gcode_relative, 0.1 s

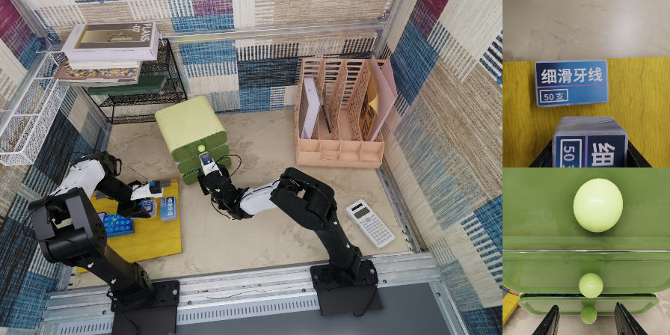R 382 101 110, 89 36 -29, 38 -93 2, 50. L 258 308 91, -9 -39 -91, -99 -4 12, 53. Camera -150 -21 901, 55 -3 -84, -10 -100 -2

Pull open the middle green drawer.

T1 G91 G1 X2.4 Y0.9 Z0.4 A0.0 B0.0 C0.0 S50.4
T2 G91 G1 X-0.2 Y0.3 Z0.1 A0.0 B0.0 C0.0 S11.9
